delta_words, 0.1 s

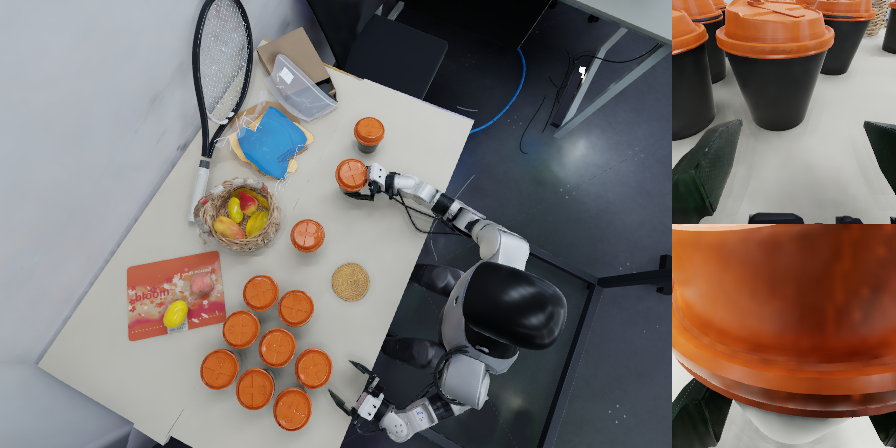R 41 901 374, -97 19 15, 15 0 99, 68. L 18 910 -153, -79 17 59, 60 -1 80, 81. Camera 955, 0 96 27, 100 0 0

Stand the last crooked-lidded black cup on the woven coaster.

R near 34 ccw 3 close 11 L right 6 up 1 away 8 cw 2 open 1
